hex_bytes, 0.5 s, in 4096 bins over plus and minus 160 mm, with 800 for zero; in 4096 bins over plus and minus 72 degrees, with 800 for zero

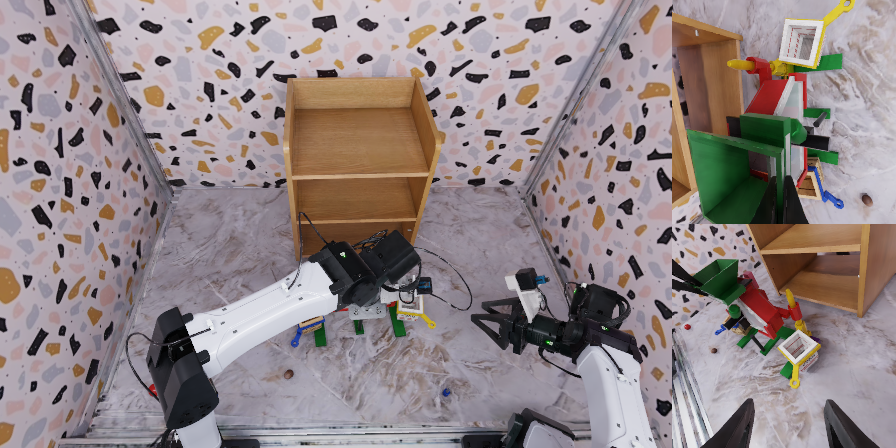R 307 695 353, -74 40 54, 66 34 67, 50. L 76 664 383, 16 87 47, 8 46 -89, 3. Camera 883, 1 77 64, 100 -2 0

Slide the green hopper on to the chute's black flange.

8008008008008008007117F27E38177F07FB7F5FFF
